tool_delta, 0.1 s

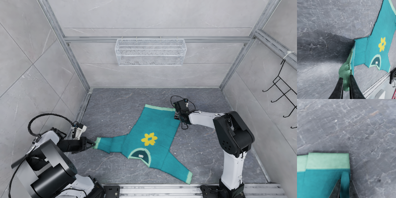R 238 777 505, 18 77 61, 96 -1 -27, 11. L -312 719 268, 55 77 33, 80 -60 5, 11. Camera 799, 0 77 64, 100 0 0

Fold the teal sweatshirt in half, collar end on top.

R499497500502499500489 L500503500498500499489
